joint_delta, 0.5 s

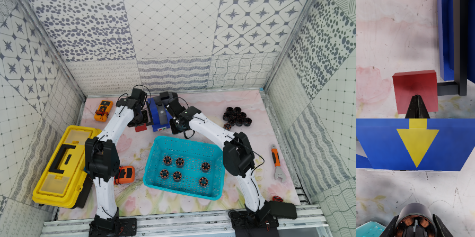R joints 38 127 113 -54 9 22, 430 -4 104, 37 10 -92, 24 -97 -1, 43. L joints -16 121 109 -61 -8 -22, 467 199 115, 29 5 -96, 14 -99 -1, 2. Camera -108 22 995, 56 -2 -83, -6 -100 -1

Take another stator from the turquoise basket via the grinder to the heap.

R498524506539515507489 L500500500500500500499
